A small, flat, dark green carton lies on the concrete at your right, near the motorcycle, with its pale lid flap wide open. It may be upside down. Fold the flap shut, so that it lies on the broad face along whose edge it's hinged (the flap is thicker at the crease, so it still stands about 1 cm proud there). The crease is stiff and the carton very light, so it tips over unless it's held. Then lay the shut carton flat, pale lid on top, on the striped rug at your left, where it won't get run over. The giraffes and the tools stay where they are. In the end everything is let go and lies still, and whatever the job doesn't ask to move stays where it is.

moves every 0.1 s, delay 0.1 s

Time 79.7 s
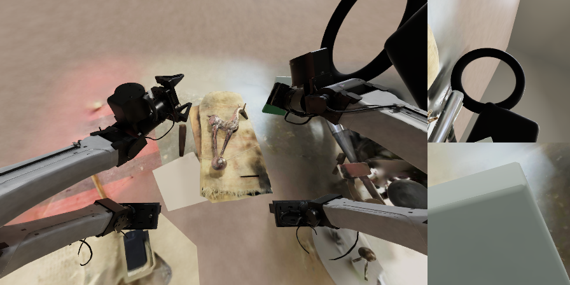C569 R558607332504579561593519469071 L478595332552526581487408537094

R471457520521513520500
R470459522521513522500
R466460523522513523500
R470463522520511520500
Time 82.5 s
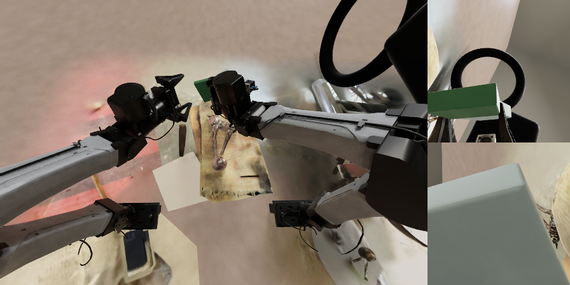C569 R500606344467545583522589460071 L478595332552526581487408537094

R493471509510504509500
R494470508509504508500
R496470508509504508500
R496471508509503508500
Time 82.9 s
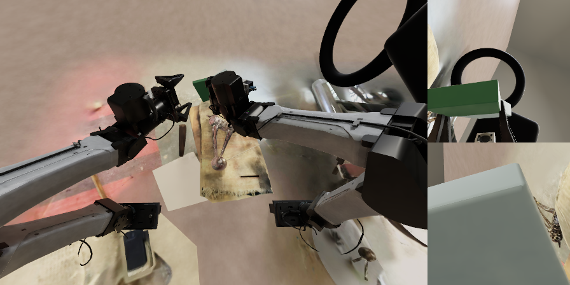C569 R499606344467544583521590461071 L478595332552526581487408537094

R497473507509503507500
R497473507509503507500
R497474507509503507500
R497474507509503507500
R497474507509503507500
R497474507508503507500
R497474506508503507500
R498476506508503506500
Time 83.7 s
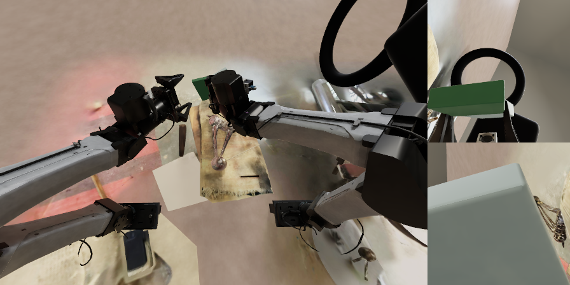C569 R498605344466543584520590461071 L478595332552526581487408537094

R498476506508503506500
R497476505508503506500
R497477505507503506500
R497478505507503506500
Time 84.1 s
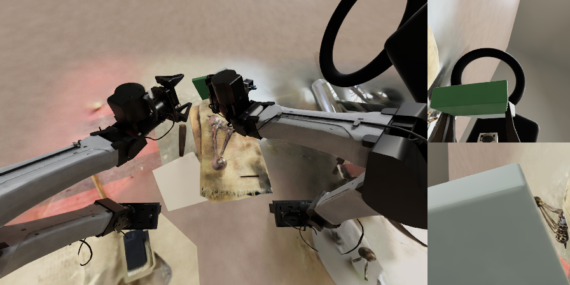C569 R499604345467542584519591462071 L478595332552526581487408537094

R497478505507502506500
R497478505507502506500
R497478505507502506500
R497478505507502505500
R497479505507502505500
R498480504506502505500
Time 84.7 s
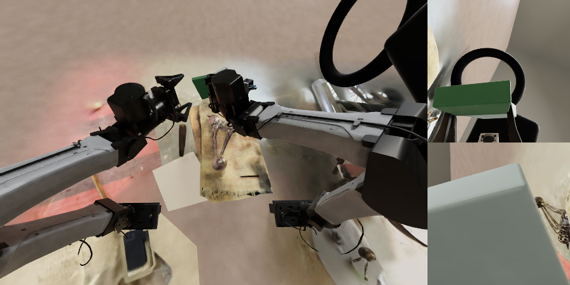C569 R498604345467542585518591463071 L478595332552526581487408537094

R498482504505502505500
R498482503505502504500
R498482503505502504500
R498482503505502504500
R497483503505501504500
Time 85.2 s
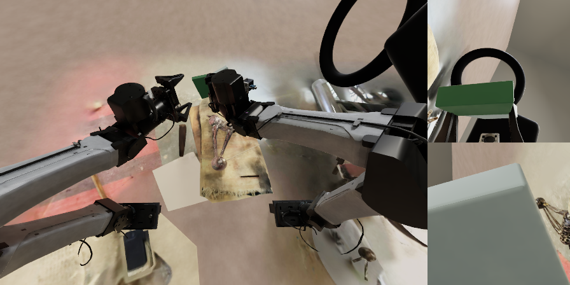C569 R498603345467541585518591463071 L478595332552526581487408537094

R497482503505501504500
R498484503505501504500
R498485502504501504500
R499486502504501503500
